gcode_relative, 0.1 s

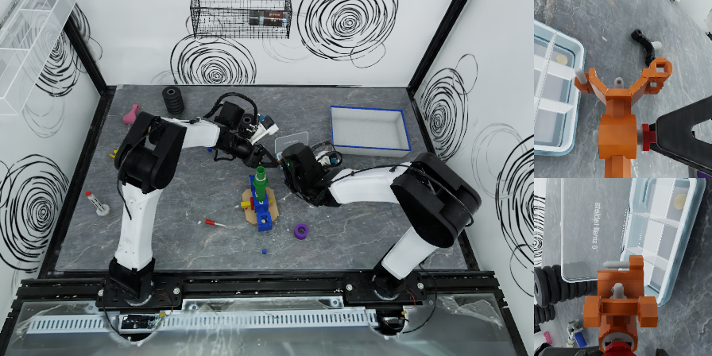R 336 -78 92, 77 20 -60, -54 -30 -79, 40. L 352 -34 73, -15 -87 -47, -76 -21 61, 13. Camera -196 20 860, 53 -4 -85, -3 -100 3

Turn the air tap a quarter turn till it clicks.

T1 G91 G1 X0.0 Y0.0 Z0.0 A0.0 B0.0 C0.0 S15.9
T2 G91 G1 X0.0 Y0.0 Z0.0 A0.0 B0.0 C0.0 S0.0
